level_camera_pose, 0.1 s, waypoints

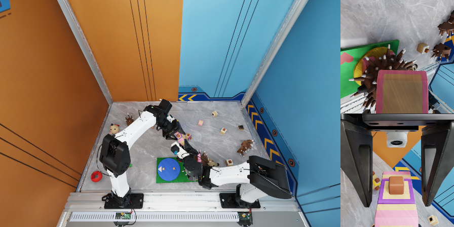R 68 693 375, -19 9 98, 73 -65 20, 31. L 50 683 411, 67 73 -13, 74 -64 21, 56. Camera 884, 0 76 65, 100 1 0
R517673344481509598573435520031 L512671353567573487574436521056

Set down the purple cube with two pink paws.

R517673344481509598573435520000 L512671353567573487574436521013
